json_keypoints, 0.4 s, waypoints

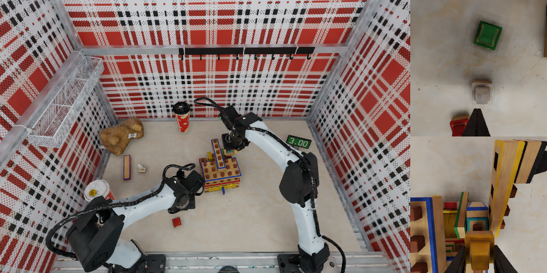R 440 -62 153, 33 4 -94, 15 -99 1, 31. L 218 152 62, 29 6 -96, 8 -100 -3, 0. Camera -122 57 899, 64 0 -77, -1 -100 -1
{"right": {"points": [399.9, -67.1, 266.2, 435.8, -37.2, 152.8, 443.7, -87.3, 153.4]}, "left": {"points": [184.1, 145.7, 177.0, 219.2, 142.4, 61.9, 217.6, 162.3, 62.6]}}

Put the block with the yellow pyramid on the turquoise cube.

{"right": {"points": [400.7, -66.4, 271.3, 439.5, -40.8, 159.1, 445.6, -77.4, 159.0]}, "left": {"points": [185.3, 145.5, 171.4, 227.0, 139.4, 58.6, 225.2, 159.3, 58.6]}}
